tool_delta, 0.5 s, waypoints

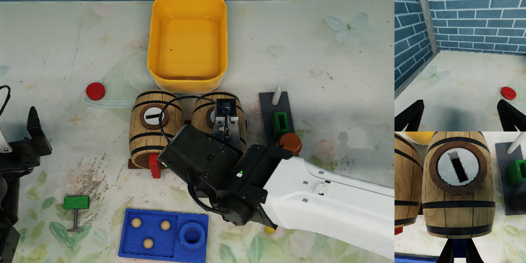R 37 639 269, -2 83 56, 100 2 0, 14. L -330 608 343, -21 17 96, 98 2 21, 92. Camera 730, 0 89 46, 100 0 0

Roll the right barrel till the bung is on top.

R499500504491502494486
